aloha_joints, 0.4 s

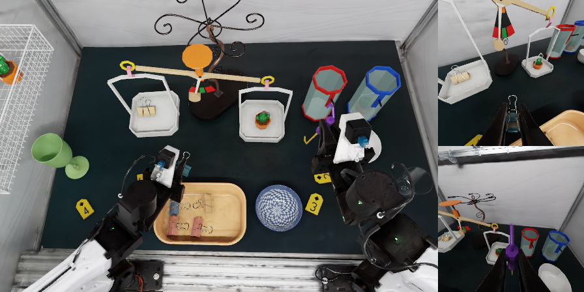R joints 40 45 39 1 32 3, 287 -178 320, 99 15 -9, 15 -99 0, 14. L joints -38 48 18 8 -15 -1, 269 154 160, 87 -35 -36, -40 -91 -8, 17. Camera 9 0 876, 39 7 -92, 2 -100 -7
[-0.661, 0.841, 0.315, 0.146, -0.262, -0.011, 0.19, 0.702, 0.789, 0.678, 0.015, 0.556, 0.056, 0.16]

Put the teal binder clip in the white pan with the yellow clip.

[-0.571, 0.948, 0.311, 0.391, -0.408, -0.077, 0.11, 0.702, 0.789, 0.678, 0.015, 0.556, 0.056, 0.00]
